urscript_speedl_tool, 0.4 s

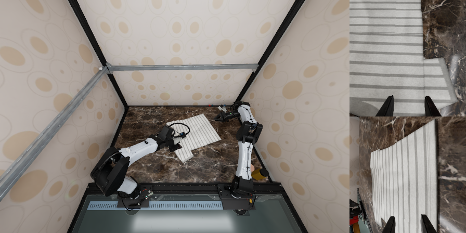R 357 708 561, -79 60 11, 61 77 20, 31. L 34 704 324, 64 74 21, 34 -3 -94, 37. Camera 797, 0 77 64, 100 0 0

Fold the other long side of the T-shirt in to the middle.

speedl(in_tool([0.001, -0.005, -0.003, 0.00, 0.01, -0.01]), a=5) # right
rq_move(170) # right
speedl(in_tool([0.031, 0.045, 0.089, -0.03, 0.00, 0.04]), a=5) # left
rq_move(152) # left
